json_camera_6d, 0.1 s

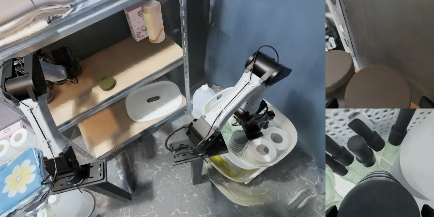R 450 103 960, 54 38 75, 20 81 -55, 95. L -562 -191 953, -82 -10 56, 40 -80 45, 94. Camera 1046, -14 -52 -84
{"right": {"position": [0.450, 0.103, 0.960], "rotation": [0.821, -0.442, -0.362, 0.195, 0.813, -0.549], "gripper": 0.095}, "left": {"position": [-0.562, -0.191, 0.953], "rotation": [-0.401, -0.596, -0.696, 0.403, -0.797, 0.450], "gripper": 0.094}}

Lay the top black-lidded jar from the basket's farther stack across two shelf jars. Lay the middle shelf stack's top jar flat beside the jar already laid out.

{"right": {"position": [0.449, 0.103, 0.960], "rotation": [0.821, -0.442, -0.362, 0.196, 0.813, -0.549], "gripper": 0.095}, "left": {"position": [-0.563, -0.191, 0.953], "rotation": [-0.386, -0.614, -0.689, 0.462, -0.775, 0.432], "gripper": 0.094}}
